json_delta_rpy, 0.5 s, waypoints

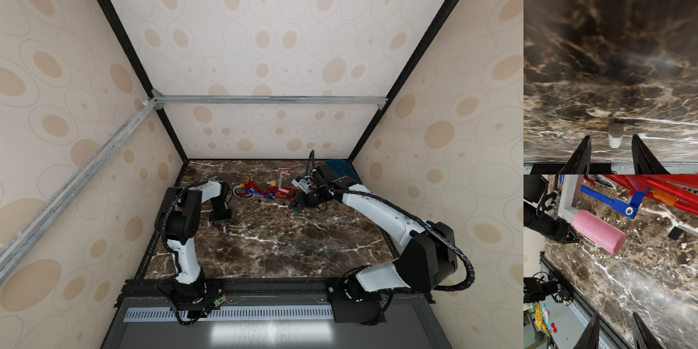R 279 -80 182, 6 66 -75, 31 -72 -62, 31. L 254 242 20, -36 -5 -93, 12 -99 1, 37. Camera -55 63 793, 65 -1 -76, -1 -100 1

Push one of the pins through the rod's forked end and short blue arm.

{"right": {"position": {"x": 0.1, "y": 0.0, "z": 0.2}, "rotation": {"roll": 0.1, "pitch": 0.0, "yaw": 0.0}}, "left": {"position": {"x": 0.0, "y": -2.9, "z": -4.1}, "rotation": {"roll": -0.4, "pitch": -0.7, "yaw": 0.0}, "grip": 0.41}}
